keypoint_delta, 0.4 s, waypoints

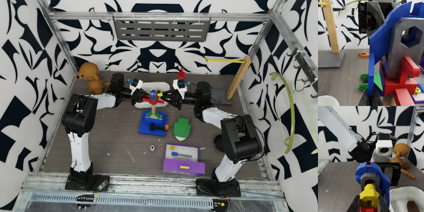R 21 667 516, -99 1 15, 15 0 99, 21. L -41 732 555, 98 3 -20, -20 2 -98, 5. Camera 925, 0 82 57, 100 0 0

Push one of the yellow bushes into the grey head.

R500500499503498523498499481 L498497499503502509501502500
